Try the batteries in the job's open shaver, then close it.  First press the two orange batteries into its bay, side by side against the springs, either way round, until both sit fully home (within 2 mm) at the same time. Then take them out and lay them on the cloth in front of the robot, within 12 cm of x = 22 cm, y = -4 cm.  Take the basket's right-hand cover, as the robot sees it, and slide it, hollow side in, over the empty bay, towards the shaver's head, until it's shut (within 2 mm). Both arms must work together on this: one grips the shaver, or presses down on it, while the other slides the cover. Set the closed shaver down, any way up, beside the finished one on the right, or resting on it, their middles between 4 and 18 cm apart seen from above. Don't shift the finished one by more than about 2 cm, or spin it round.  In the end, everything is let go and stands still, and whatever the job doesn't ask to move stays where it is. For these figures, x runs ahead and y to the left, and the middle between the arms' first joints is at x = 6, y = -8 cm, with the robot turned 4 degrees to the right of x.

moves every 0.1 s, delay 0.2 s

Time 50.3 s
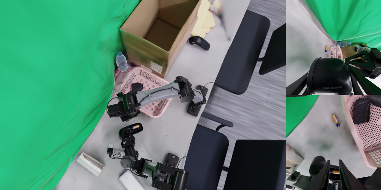C574 R479771294489599496587512548024 L474777274470523593514405528076

R479528523521485500500
R481530522522484499500
R483521515516487500500
R484518511515488501500
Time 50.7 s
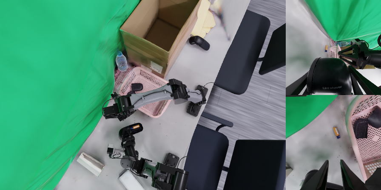C574 R474778300490599512581501559031 L474777274470523593514405527076

R486515509514488502500
R487516508515489502500
R490516505512491501500
R494519502511492499500
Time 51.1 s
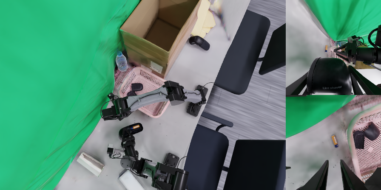C574 R471783305489596524575492566031 L474777274470523593514405527076

R497520500510492498500
R498521500510492498500
R499521500510492498500
R498521500509492498500
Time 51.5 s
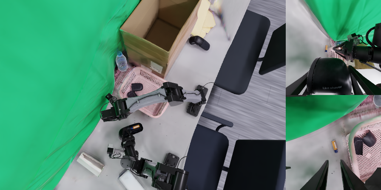C574 R469785307486594531571487569031 L474777274470523593514405527076

R498521500509493498500
R498519499508494499500
R499516498506495499500
R500514496505496499500
